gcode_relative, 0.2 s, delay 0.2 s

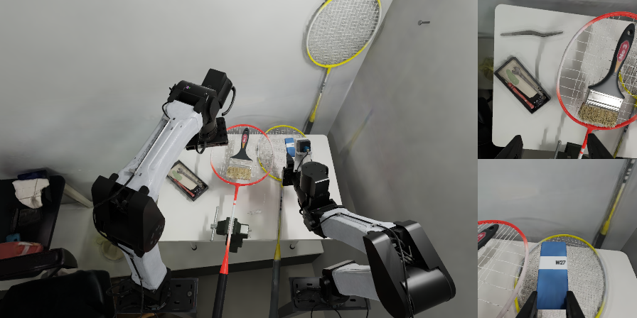R 364 -151 135, 94 9 -32, 10 -99 1, 26. L 353 101 220, 28 2 -96, 14 -99 2, 60. Camera -98 39 859, 53 -3 -85, -2 -100 3

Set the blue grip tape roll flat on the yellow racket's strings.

T1 G91 G1 X16.4 Y-9.5 Z-27.6 A-0.3 B2.4 C1.4 S21.4
T2 G91 G1 X0.3 Y-0.4 Z0.7 A0.0 B0.0 C0.0 S60.2
